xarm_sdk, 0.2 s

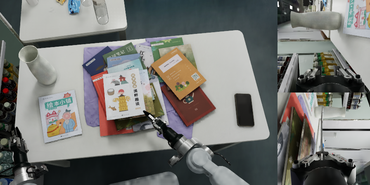R 454 -86 116, 83 54 -16, 13 9 99, 5. L 500 464 108, 96 20 -18, -17 -4 -98, 30. Camera 185 -4 1133, 33 -7 -94, -20 -98 0
right.set_servo_cartesian([453.9, -85.9, 115.7, 99.0, 0.2, 123.4])
right.set_gripper_position(47)
left.set_servo_cartesian([500.5, 463.9, 108.3, -100.2, -0.4, -78.1])
left.set_gripper_position(287)

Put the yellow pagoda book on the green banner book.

right.set_servo_cartesian([456.9, -19.7, 118.5, 98.2, 0.1, 124.9])
right.set_gripper_position(0)
left.set_servo_cartesian([500.5, 464.0, 108.4, -100.1, -0.4, -78.1])
left.set_gripper_position(285)
